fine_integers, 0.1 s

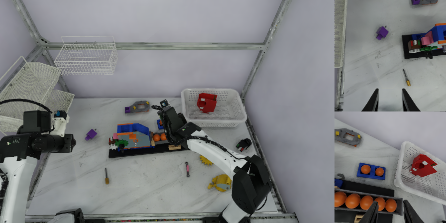R 406 -96 221, 82 -7 -56, 21 -88 42, 36. L 251 326 269, 52 0 -85, 0 -100 1, 31. Camera -120 -41 891, 65 -2 -76, -2 -100 1
40646,-9618,22059,24903,5663,12854,3566,25098,32550,26885,30182,71,8516,3078

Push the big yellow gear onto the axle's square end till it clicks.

39809,-13231,22191,25701,6409,11016,3922,25114,32563,26898,30191,77,8531,3054
